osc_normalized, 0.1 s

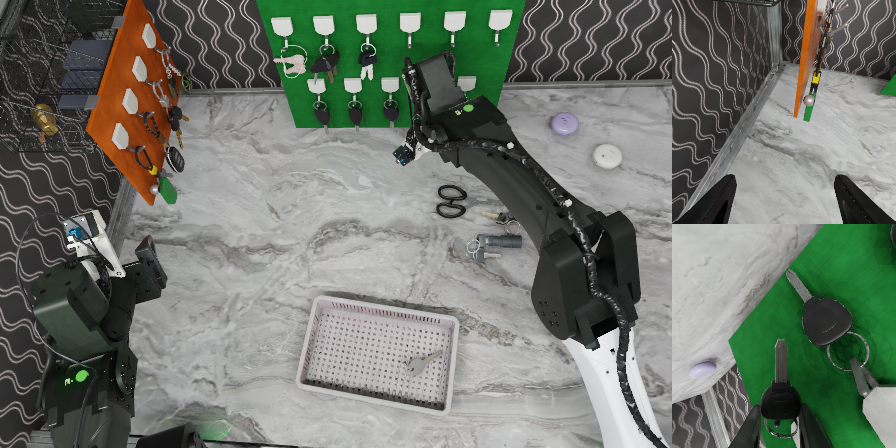R 584 -87 139, 73 -20 -65, 61 63 48, 25. L 279 399 217, 86 28 -44, 31 -95 0, 68. Camera -3 -1 868, 44 13 -89, 7 -99 -11

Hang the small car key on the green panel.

[0.009, 0.000, -0.014, 0.000, 0.000, 0.000, 0.53, 0.000, 0.000, 0.000, 0.000, 0.000, 0.000, -0.49]
